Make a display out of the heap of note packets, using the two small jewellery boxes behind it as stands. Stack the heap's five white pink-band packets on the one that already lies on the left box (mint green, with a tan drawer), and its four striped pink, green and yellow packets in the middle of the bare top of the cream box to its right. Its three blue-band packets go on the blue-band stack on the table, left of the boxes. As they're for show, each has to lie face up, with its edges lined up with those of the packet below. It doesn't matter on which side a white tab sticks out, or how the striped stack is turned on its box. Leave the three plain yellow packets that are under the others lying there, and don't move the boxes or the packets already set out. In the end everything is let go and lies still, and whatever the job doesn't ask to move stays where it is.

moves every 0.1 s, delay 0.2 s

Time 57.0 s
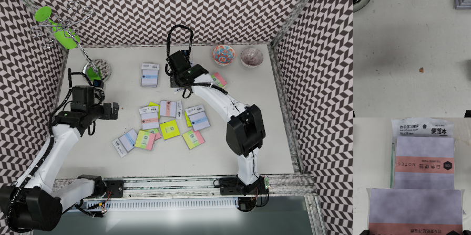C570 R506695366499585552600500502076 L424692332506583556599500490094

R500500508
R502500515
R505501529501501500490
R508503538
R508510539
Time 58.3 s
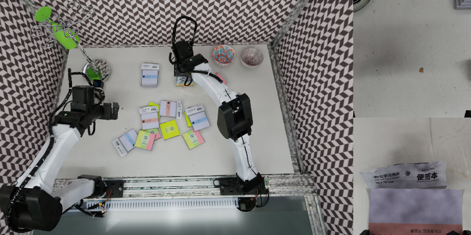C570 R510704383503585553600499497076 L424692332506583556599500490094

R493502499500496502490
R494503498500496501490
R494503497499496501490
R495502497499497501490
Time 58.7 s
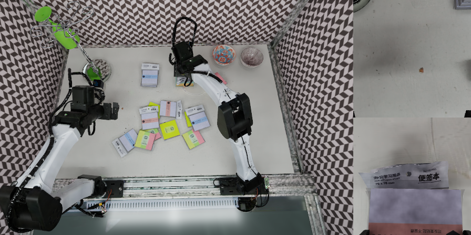C570 R510704384502585553600499497076 L424692332506583556599500490094

R497500498
R498500498
R499500498
R500500498
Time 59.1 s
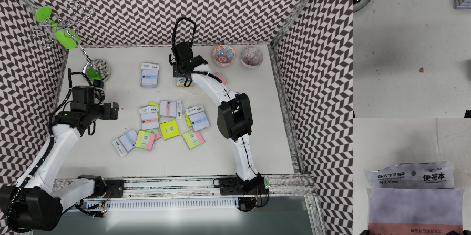C570 R509705384500585553600500499076 L424692332506583556599500490094

R501500498
R501500498
R500500498
R500500498
R501500498
R501500498
R501500498
R500500498500500500519
R501500498500500500519
R501498499500500500514
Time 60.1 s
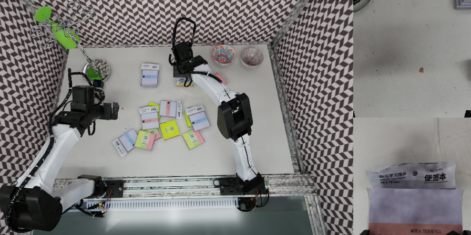C570 R508705384500585553600500500078 L424692332505583556599500490094

R500492503
R499489505503501501500
R499490505503501501500
R499482504503501501500
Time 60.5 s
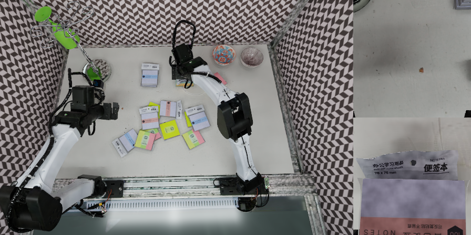C570 R509708382500587550600499500094 L424692332505583556599500490094

R499474502503501501500
R499456498
R500443493
R490448470
R478461447
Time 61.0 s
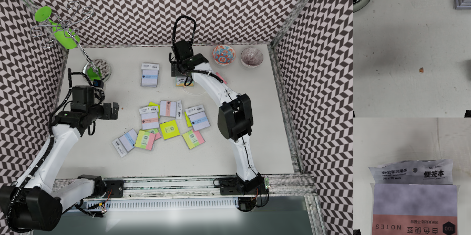C570 R508700383499585552600501500094 L424692332506583556599500490094

R467489427497504498500
R460511423497506498500
R463527426497510498500
R467531431498513498500
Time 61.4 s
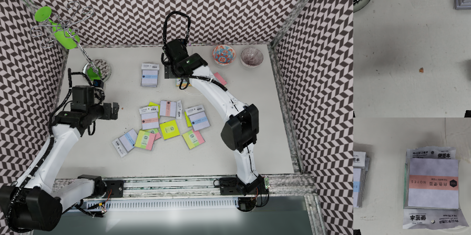C570 R500685367497584554600502503094 L424692332506583556599500490094

R468525436501514500500
R469518436502515501500
R470516435503515500500
R470517434502515500500
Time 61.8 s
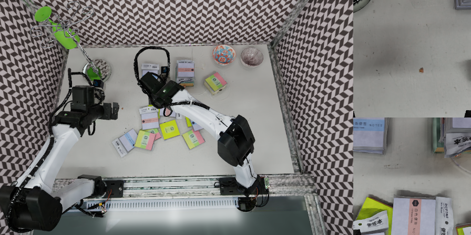C570 R485694341500587550600500500094 L424692332506583556599500490094

R472521434502515498500
R472527434501516497500
R473531438501516496500
R476533441501515494500
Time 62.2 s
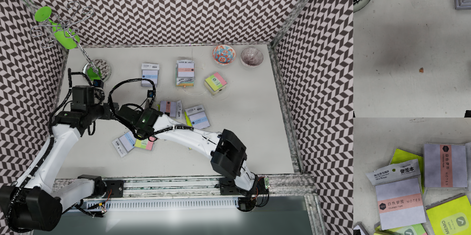C570 R471695317499586551600504494094 L424692332506583556599500490094

R484530451501514494500
R490526460502513493500
R499522473502511493500
R503520482502509492500
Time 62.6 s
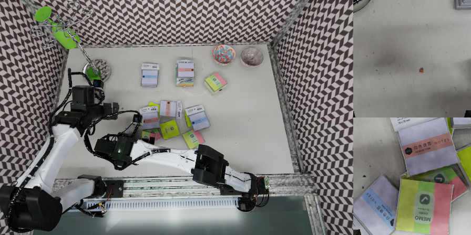C570 R458701296501587550599507486094 L424692332506583556599500490094

R509518493503507492500
R511516499503505492500
R512516502503504491500
R511516503503503491500
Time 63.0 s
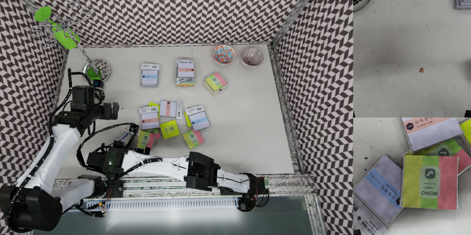C570 R455702289503587549598507480094 L424692332506583556599500490094

R510516503503502491500
R509516503503501492500
R508515502502501493500
R505509501502501495500
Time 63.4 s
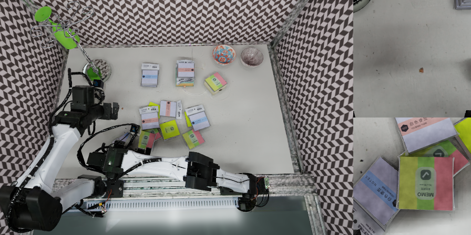C570 R456702289506587549597506478094 L424692332506583556599500490094

R504504500501500497500
R502502500
hold
hold
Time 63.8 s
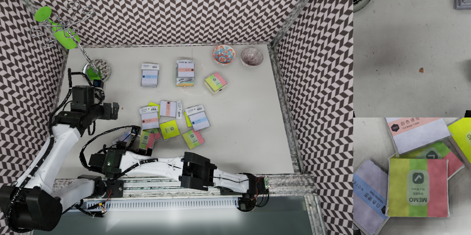C570 R458706290512585551597500477094 L424692332506583556599500490094

hold
R502501505
R504503511
R508509522
R508511531500500503500
R505512531500501505500
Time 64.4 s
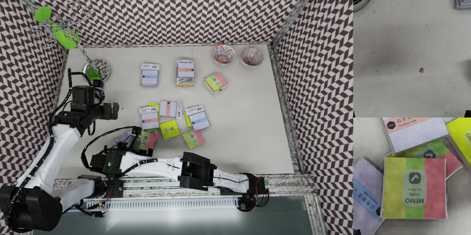C570 R460709290514585551597498478094 L424692332506583556599500490094

R498509526501500508500
R491505515501499509500
R489502508501498509500
R490504504500498507500
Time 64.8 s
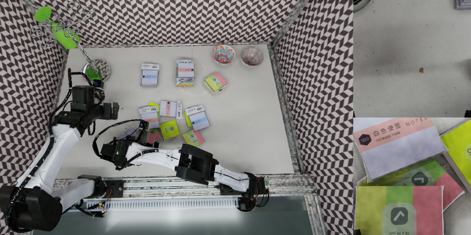C570 R465718299517585550597495475094 L424692332506583556599500490094

R492507502499498505500
R494506500498498504500
R495505499497498503500
R497504498497498502500
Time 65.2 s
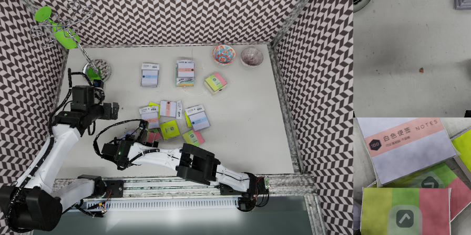C570 R463718300513584553597500475094 L424692332506583556599500490094

R497503498496499502500
R497501499497499502500
R497501499497499502500
R497500499498499502500
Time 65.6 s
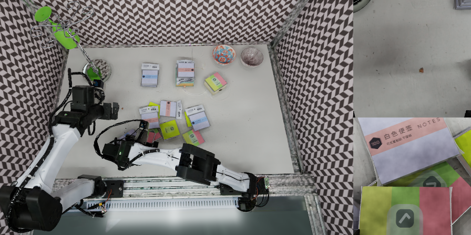C570 R463720300512584553597501476094 L424692332506583556599500490094

R498500499
R499498500
R499497501
R500497501
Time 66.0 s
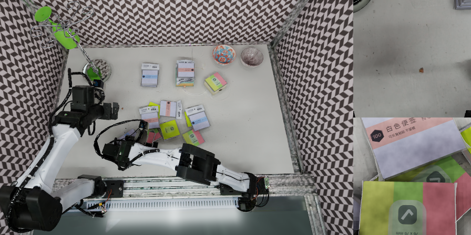C570 R462720299511585551597501477094 L424692332506583556599500490094

R500497501
R500497501
R497495502500500500474
R494494503500500500474
R494494503500500500485
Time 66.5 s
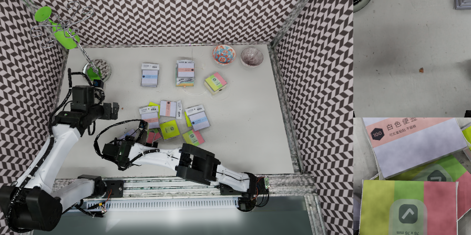C570 R462721299511585551597501477088 L424692332506583556599500490094

R496497502500500500492
R503497500500500498492
R507493498500500498492
R511474501
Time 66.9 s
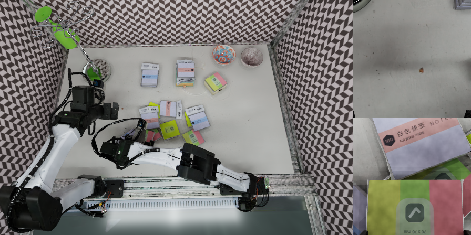C570 R460718300509586551597504477076 L424692332506583556599500490094

R513456504500499498490
R530449517501494499490
R545449529501490500490
R562465539501484499490
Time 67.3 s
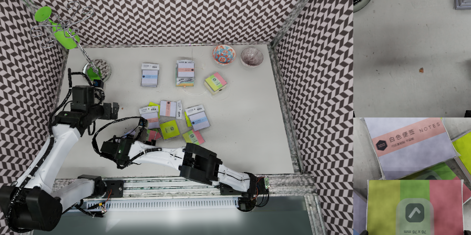C570 R463713300511586550598501478076 L424692332506583556599500490094

R562481545502479500490
R558494547502473501490
R552498548502469502490
R548495551503467504490
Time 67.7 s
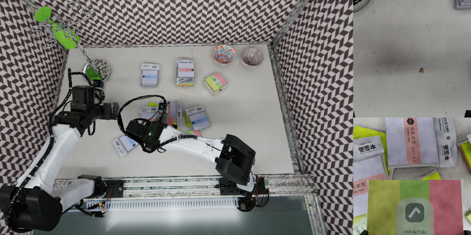C570 R488703312508586550599498488076 L424692332506583556599500490094

R545491553505465505490
R543490552506464505490
R542491550506463504490
R539491547506464504490
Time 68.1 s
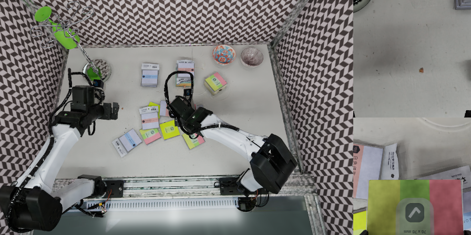C570 R513704328497588548599498510076 L424692332506583556599500490094

R537492545505464503490
R529492538506467503490
R523492535506469503490
R510492530505474503490
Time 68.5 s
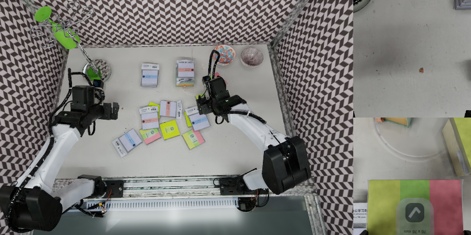C570 R534704342485588545594499533076 L424692332506583556599500490094

R503493525505478504490
R495494516504484503490
R491496510503489503490
R489497508502493503490
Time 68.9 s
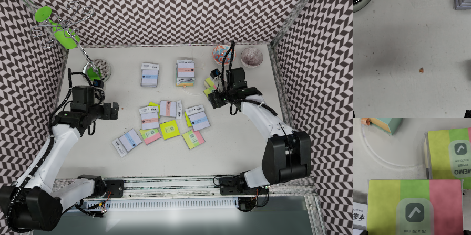C570 R542703350476587544586499550076 L424692332506583556599500490094

R490497509502495503490
R491497509502497503490
R491497510502497503490
R492497508502498503490
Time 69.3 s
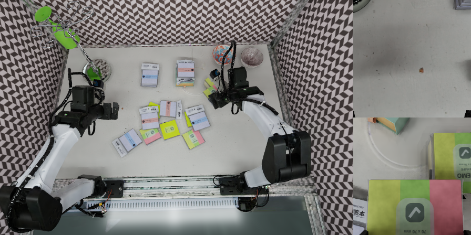C570 R542703350474587543584498555076 L424692332506583556599500490094

R494497507502499503490
R496497504
R498497504
R499498502
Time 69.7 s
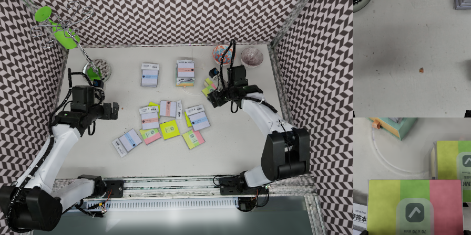C570 R540703351471586543582500557076 L424692332506583556599500490094

hold
hold
hold
hold
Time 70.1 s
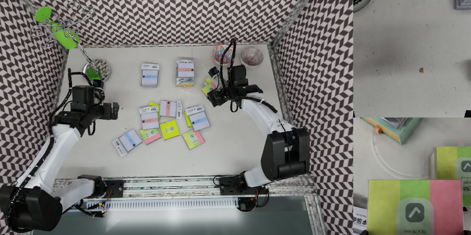C570 R540702352470585544582500557076 L424692332506583556599500490094

R503501505
R505502511
R508502522
R513503530
R517505535
R517507534
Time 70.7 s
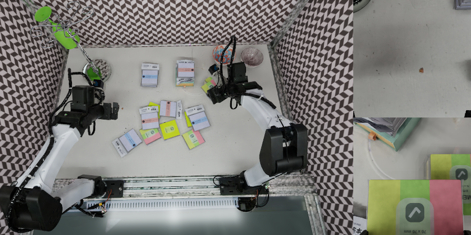C570 R541702357470584544583500556076 L424692332506583556599500490094

R514513527498498498490
R512518521497497498490
R507521509497497499490
R505522502497498499490
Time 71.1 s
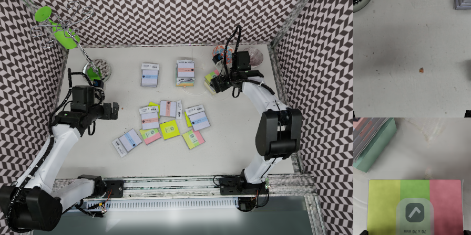C570 R545704370470584546583499555076 L424692332506583556599500490094

R503518498
R502515498
R502513496
R503513494
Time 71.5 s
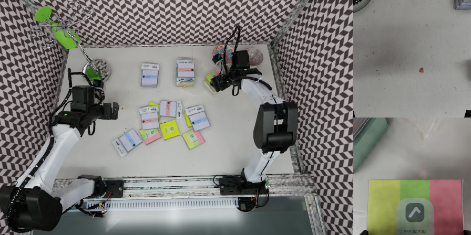C570 R546708373470585544583500556076 L424692332506583556599500490094

R503512493
R503512493
R502512492497499500490
R503512492497499500490
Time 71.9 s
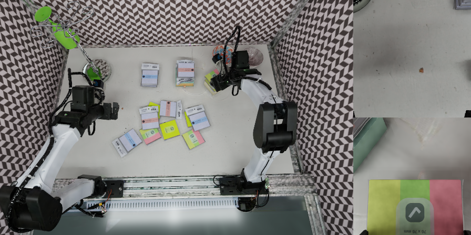C570 R546709374470584545583499556076 L424692332506583556599500490094

R503510493
R502506496
R501502499
hold
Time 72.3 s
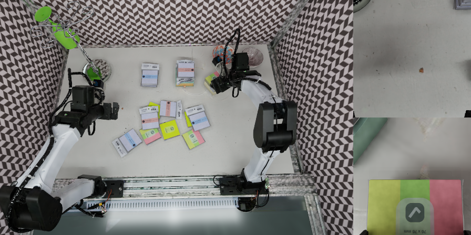C570 R547711372470585543583500556076 L424692332506583556599500490094

hold
hold
R500500500500500500519
R500500500500500500519
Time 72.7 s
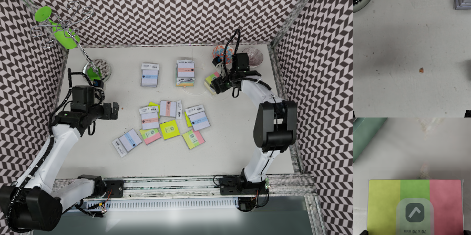C570 R547712372470585543582500557076 L424692332506583556599500490094

R500500500500500500514
hold
hold
hold
